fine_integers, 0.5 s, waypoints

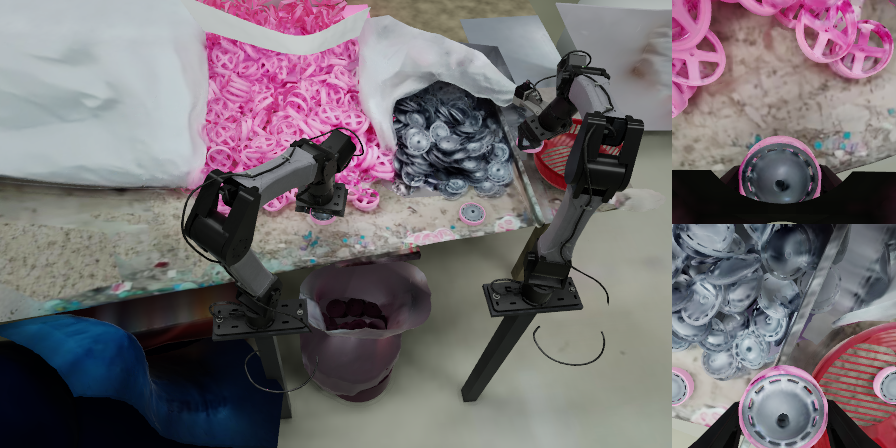R 354 -377 137, 28 10 -95, 43 -90 3, 64. L 216 152 94, 24 -6 -97, -24 -97 0, 64. Camera -520 193 1064, 58 -6 -81, -9 -100 0
35430,-37718,13737,-29902,-6811,-4701,6418,21640,15172,9425,30597,-3705,3917,6356

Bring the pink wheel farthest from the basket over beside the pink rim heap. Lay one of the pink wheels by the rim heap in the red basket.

39909,-48202,14165,-28258,-9561,-4643,5308,23534,-1463,10563,29938,-5719,5047,5300
